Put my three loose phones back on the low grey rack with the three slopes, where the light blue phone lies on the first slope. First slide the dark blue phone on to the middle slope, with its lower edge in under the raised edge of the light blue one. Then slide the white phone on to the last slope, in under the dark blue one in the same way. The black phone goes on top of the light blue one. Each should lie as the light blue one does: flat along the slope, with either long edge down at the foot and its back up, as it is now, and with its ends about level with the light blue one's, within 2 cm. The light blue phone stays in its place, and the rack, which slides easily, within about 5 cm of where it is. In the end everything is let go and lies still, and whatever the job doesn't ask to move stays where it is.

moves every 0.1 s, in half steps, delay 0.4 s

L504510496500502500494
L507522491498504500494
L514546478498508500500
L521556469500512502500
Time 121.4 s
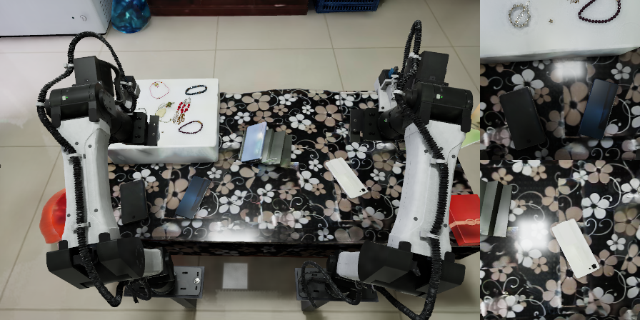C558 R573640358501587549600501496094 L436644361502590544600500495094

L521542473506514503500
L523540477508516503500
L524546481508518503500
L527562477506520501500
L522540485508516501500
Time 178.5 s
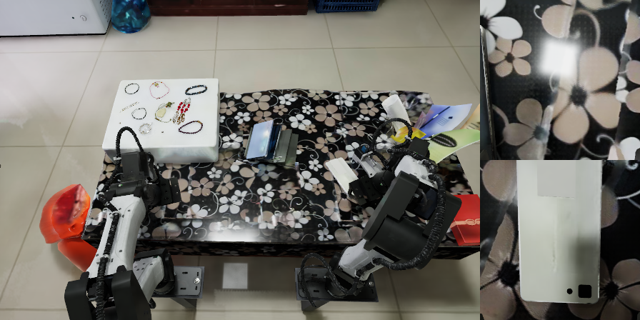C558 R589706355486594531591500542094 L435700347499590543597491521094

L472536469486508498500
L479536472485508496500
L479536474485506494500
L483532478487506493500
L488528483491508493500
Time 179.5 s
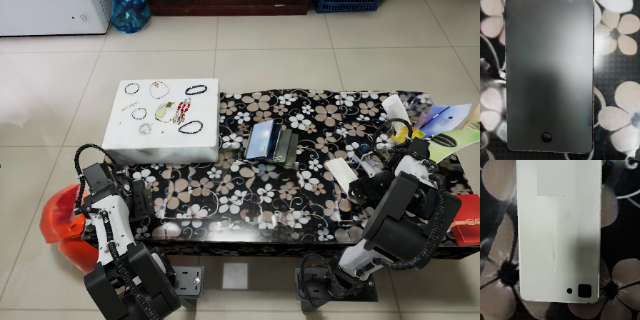C558 R589706355486594531591500542094 L417703339488593535596502527094

L492516497497504492500
L496514500499504492500
L500512504499506494500
L505510507501506494500
L505510507501506494500
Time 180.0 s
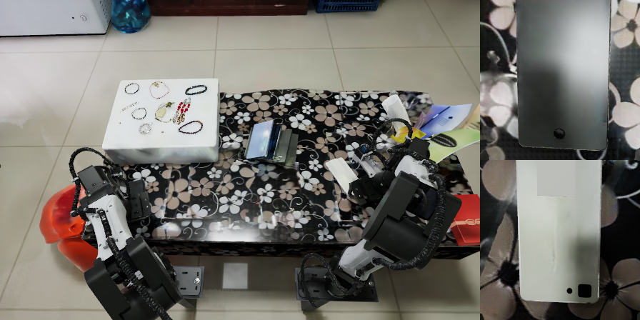C558 R589706355486594531591500542094 L415704337488594533596503527094

L505510507501506494500
L505510507501506494500
L505510507501506494500
L505510507501506494500
L505510507501506492500
L505510507501504492500
L505510507501504492500
L505510507501504494500
L505510507501504494500
L505510507501504494500
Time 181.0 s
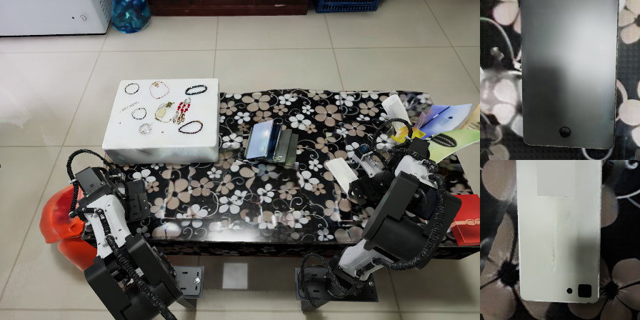C558 R589706355486594531591500542094 L414705336488594532596503527094

L505510507501504494500
L505510507501504492500
L503508508501504494500
L501504506
L499500506
L497500506
L497500506
L497500506
L497500506
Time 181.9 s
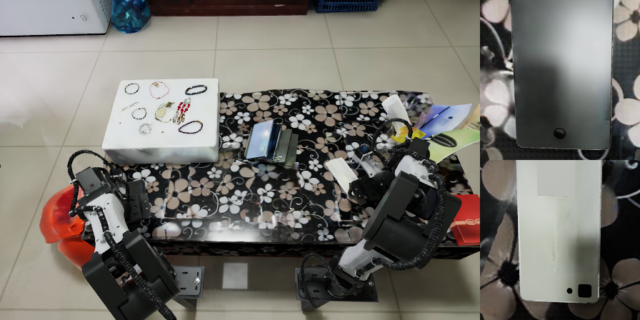C558 R589706355486594531591500542094 L415706337491595531597501526094

L497500506
L498500504
L498500504
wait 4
R498506504
R499510506
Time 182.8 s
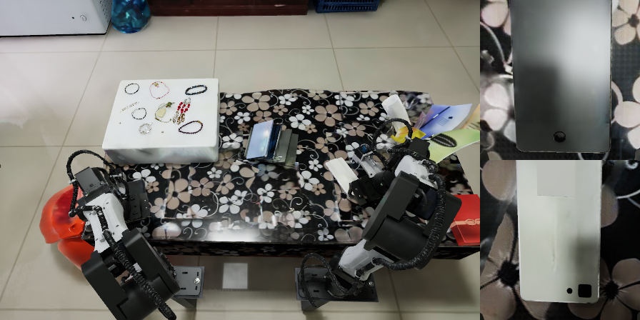C558 R589706355486594530591500542094 L415706337491594532597500525094

R499512506
R497514510
R495518513
R495520513498502498500
R495524513
R498528514
R501528510
R501530510496504498500
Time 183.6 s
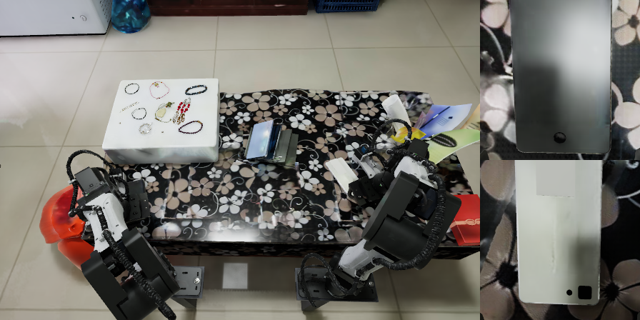C558 R589707355486594531591500542094 L415706337491594532597500525094

R499530510
R499530510
R501532508496504498500
R503532508496504496500
R503530508496504496500
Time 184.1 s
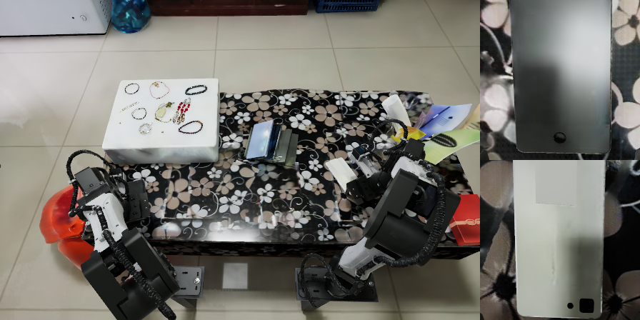C558 R588709356486594532591499542094 L415706337491594532597500525094

R503532508496504496500
R505532507496504496500
R505532505494504497500
R503532506494504497500
R503534506494504497500
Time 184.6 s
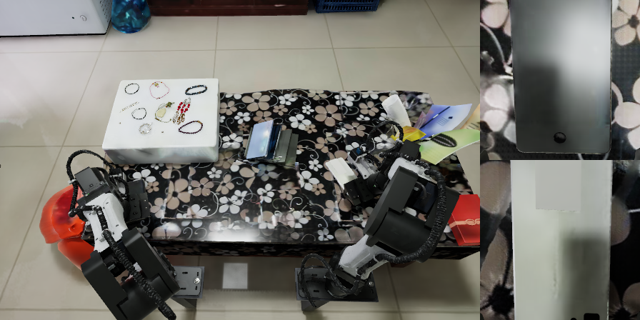C558 R588711357486594533591499542094 L415706337491594532597500525094

R504532504494504497500
R504532504494504497500
R504532504496504496500
R504532504496504496500
R500500500500500500500
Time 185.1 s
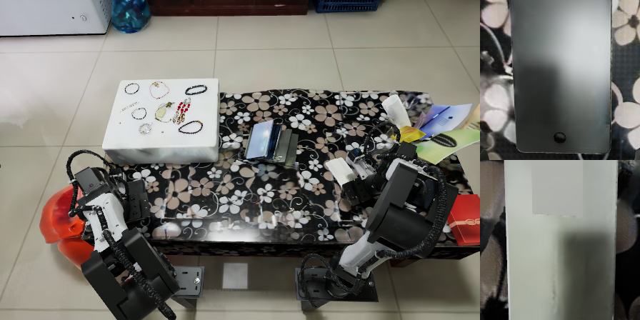C558 R587714358486594533591499542094 L415706337491594532597500525094

R500500500
hold
hold
R498500500500500500460
R498498500500500500460
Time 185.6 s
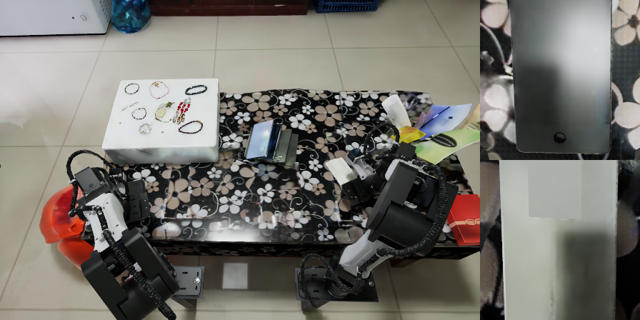C558 R587715359486593533591499541094 L415706337491594532597500525094

R498498500500500500460
R498498500500500500460
R498498500500500500460
R498498500500500500460
R496490498498500500490
R495484495496500502490
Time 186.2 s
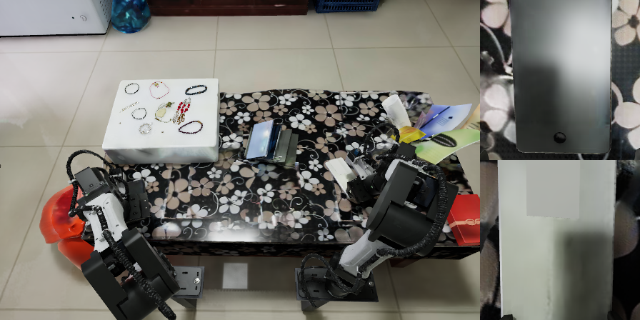C558 R587715359486593533591499541056 L415706337491594532597500525094

R495456495
R498430498496502498490
R489402511493506495490
R482384522489514491490
R462390523480524488490
R450404516472534485490
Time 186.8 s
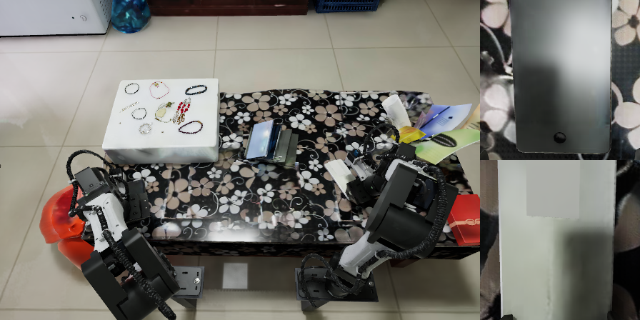C558 R586713356484594530591502541056 L415706337491594532597500525094

R442426507468542482490
R444436507467548476490
R449450508472554469490
R453464514476556465490
R455478515485558459490
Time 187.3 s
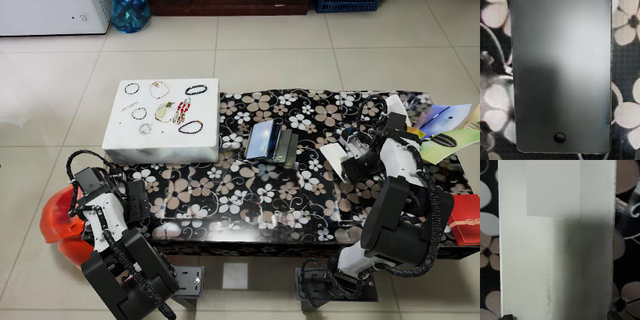C558 R575693363491597523593499537056 L415706337491594532597500525094

R458482519493558455490
R459486525505556453490
R460488533514554452490
R461500541527550453490
R461506547535548454490
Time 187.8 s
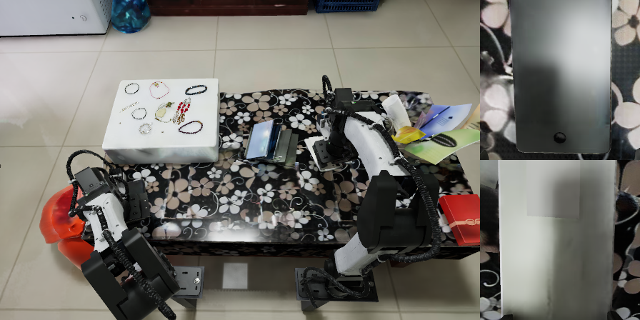C558 R559685365508599512598490519056 L415706337491594532597500525094

R462518551539542457490
R464522557542536463490
R475518557541530471490
R482516556538522477490
R488512554532518482490
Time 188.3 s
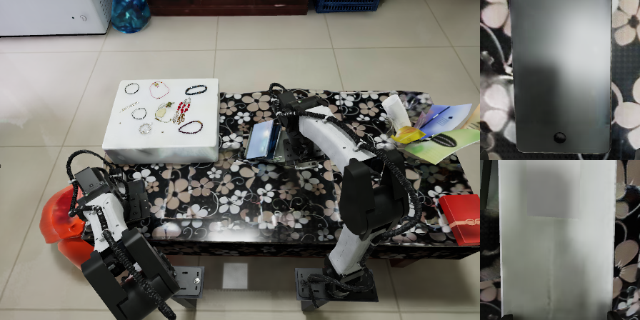C558 R544688367531594512595469498056 L415706337491594532597500525094

R491514547526512483490
R493514543520510484490
R493510539518506484490
R498504536518506484490
R498500536516504486490
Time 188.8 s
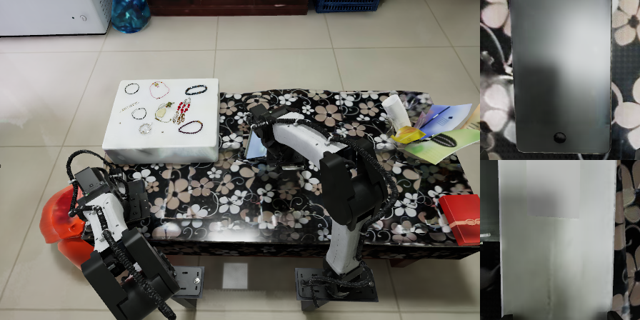C558 R536695371541589519591462482056 L415706337491594532597500525094

R498502536516504486490
R498504534514504486490
R496508533513504486490
R498502532513502486490
R502496534514502486490
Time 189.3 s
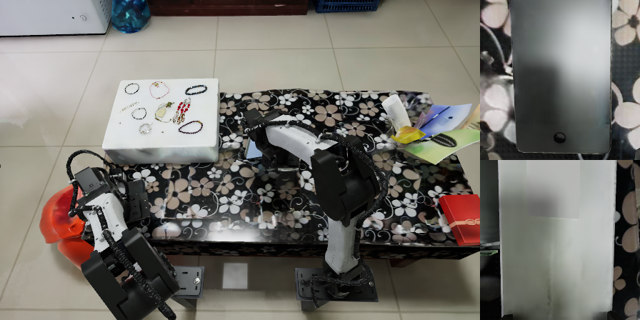C558 R534698372542589520590461480056 L415706337491594532597500525094

R504492532514502486490
R504492532514502486490
R506492532514502486490
R506492532514502486490
R506492532514502486490
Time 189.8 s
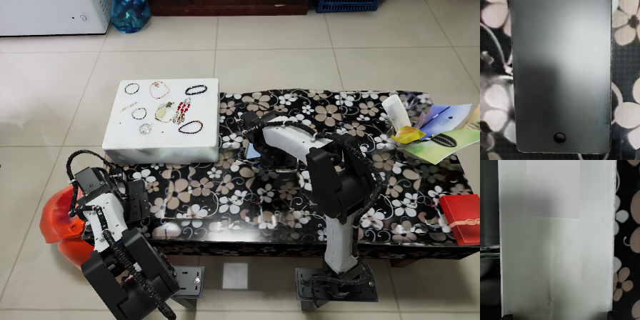C558 R533700372543588519590461480056 L415706337491594532597500525094

R506492532514502486490
R506492532514502486490
R507492527513502486490
R509490523511502487490
R509492523511502487490
R509492521511502487490
R510492519509502487490
R510492519509502487490
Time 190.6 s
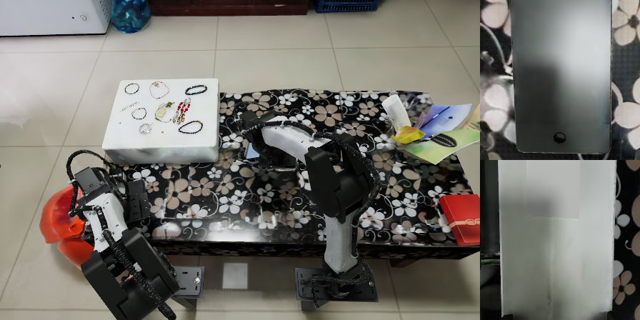C558 R533700373543588520590461479056 L415706337491594532597500525094

R510492519509502487490
R510492519509502487490
R510492519509500487490
R510492519509500487490
R510492519509500487490
R510492519509500487490
R512492519509500487490
R510494517507500489490
R507494511507502491490
R507494509505502493490
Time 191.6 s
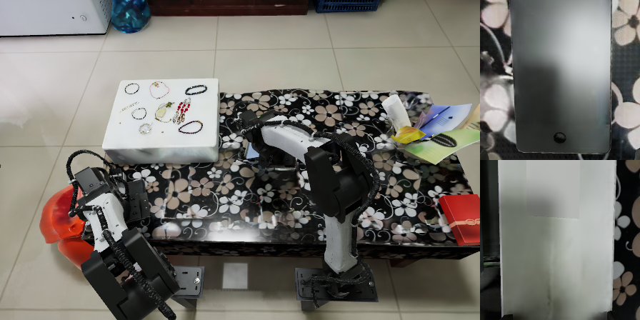C558 R532700374544588521589461478056 L415706337491594532597500525094

R507494509505502493490
R507494509505500493490
R507494509505500493490
R506508503503500492490
R506522499501500490490
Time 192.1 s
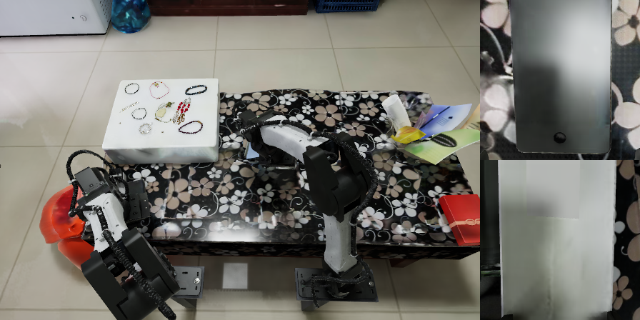C558 R533699375546586522588459478056 L415706337491594532597500525094

R506536499502498486490
R507546495502498484490
R508548497504500483490
R506544499504500485490
R499528508507500489490
R495516511507500491490
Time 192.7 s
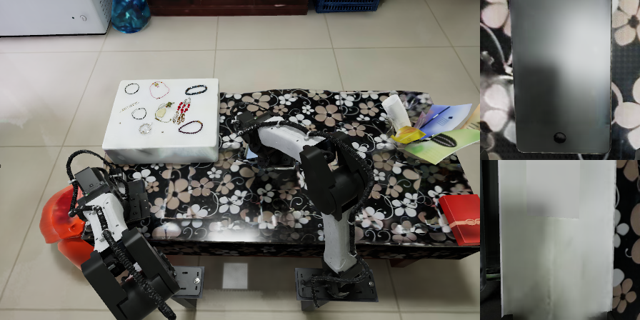C558 R532703375547585523588457478056 L415706337491594532597500525094

R495508511507502493490
R493502513507502495490
R497500512505502495490
R495500513505502495490
R495504511504502496490
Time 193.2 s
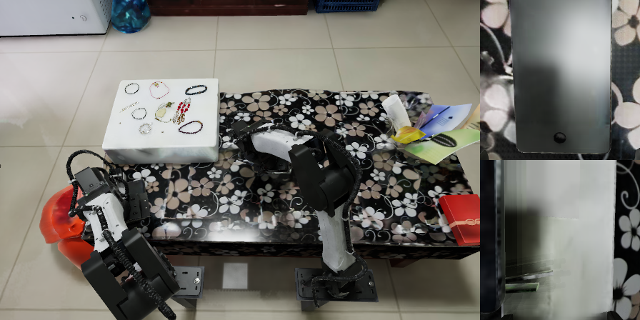C558 R530708376550583525586455479056 L415706337491594532597500525094

R493504505502500498490
R494504499500500502490
hold
hold
hold
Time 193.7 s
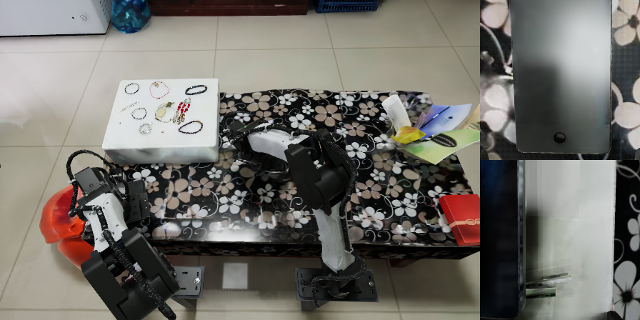C558 R528709377550583526587455478056 L415706337491594532597500525094

hold
R498500498500502502522
R498502498500502502522
R500502498500500502519
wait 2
R501500494
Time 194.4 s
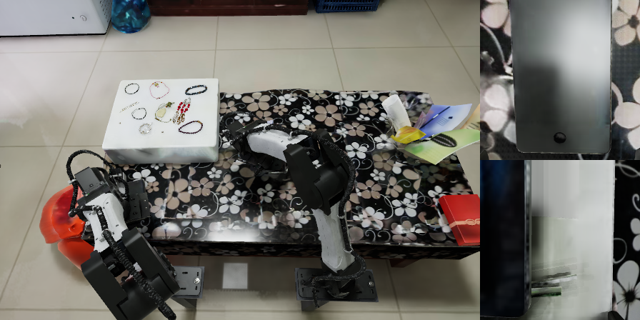C558 R528709377549583526587455478067 L415706337491594532597500525094

R505496473494502499500
R507490455492502499500
R512484434490506499500
R518478415488508499500
R535476417488510503500
